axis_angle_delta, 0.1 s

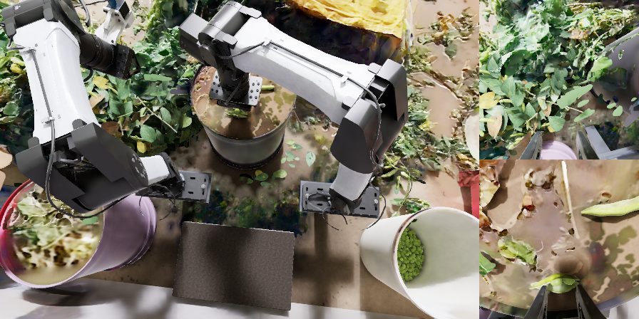R 183 54 349, -1 -2 -100, -13 -99 2, 30. L 248 319 389, 35 -10 -93, -27 -96 0, 36. Camera -83 -1 923, 23 7 -97, 9 -99 -5

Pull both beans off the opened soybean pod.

right position: 0.0 0.0 -0.3; rotation: 0.25 0.97 -0.05 0.1; gripper: 3.1
left position: 0.0 0.0 0.0; gripper: 3.6
